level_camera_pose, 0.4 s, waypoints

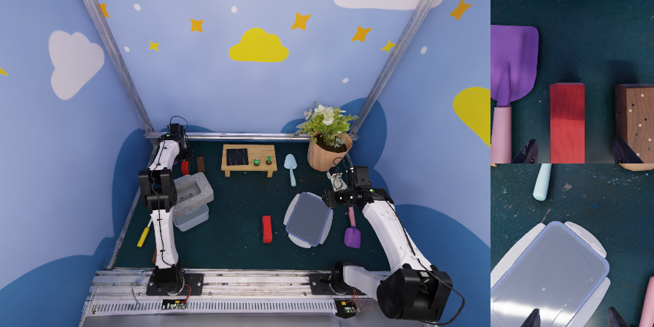R 364 717 410, -8 87 49, 98 -1 18, 48. L -294 796 672, -7 91 41, 99 2 14, 57. Camera 880, 2 78 63, 100 -2 0
R591679353492587549598499518048 L427699418493591541599502514057

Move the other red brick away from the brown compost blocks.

L425709418495591541599499514056
